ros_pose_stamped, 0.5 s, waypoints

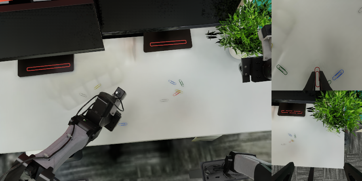R 281 -361 321, 48 -2 -88, -2 -100 2, 92. L 265 85 53, 38 -35 -86, -69 -72 -1, 8. Camera 4 37 1120, 29 -4 -95, -13 -99 0
right_pose: {position: {x: 0.2809, y: -0.3608, z: 0.3215}, orientation: {x: 0.969, y: -0.008, z: 0.247, w: 0.010}}
right_gripper: {position: 0.0920}
left_pose: {position: {x: 0.2647, y: 0.0846, z: 0.0535}, orientation: {x: 0.894, y: -0.360, z: 0.249, w: 0.095}}
left_gripper: {position: 0.0084}

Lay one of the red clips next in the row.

right_pose: {position: {x: 0.2809, y: -0.3607, z: 0.3216}, orientation: {x: 0.969, y: -0.008, z: 0.247, w: 0.010}}
left_pose: {position: {x: 0.2301, y: 0.0313, z: 0.0440}, orientation: {x: 0.795, y: -0.552, z: 0.207, w: 0.145}}
left_gripper: {position: 0.0000}
